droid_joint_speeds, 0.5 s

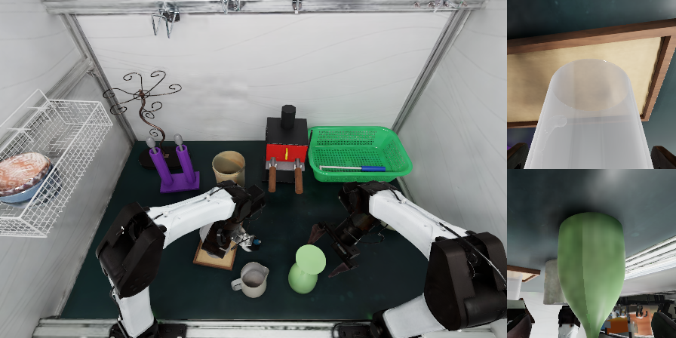R joints 10 89 59 -75 -38 65, 181 -163 110, -32 57 -76, -87 -50 -1, 94. L joints -44 108 80 -73 -19 62, 255 137 76, 10 35 -93, -95 30 2, 94. Camera -78 14 792, 65 1 -76, 1 -100 -1

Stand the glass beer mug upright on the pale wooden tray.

[0.00, 0.00, 0.00, 0.00, 0.00, 0.00, 0.00, 0.00, 0.00, 0.00, 0.00, 0.00, 0.00, 0.00]
